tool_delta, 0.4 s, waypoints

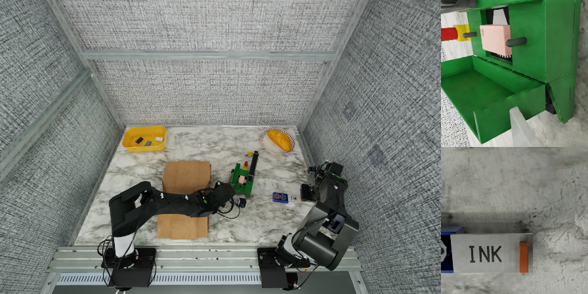R 388 783 352, 4 97 26, 99 0 -15, 30. L 29 798 407, 32 59 74, -24 81 -54, 0. Camera 873, 0 78 63, 100 0 0

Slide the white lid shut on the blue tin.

R511504515498503499499 L505503497499496499500
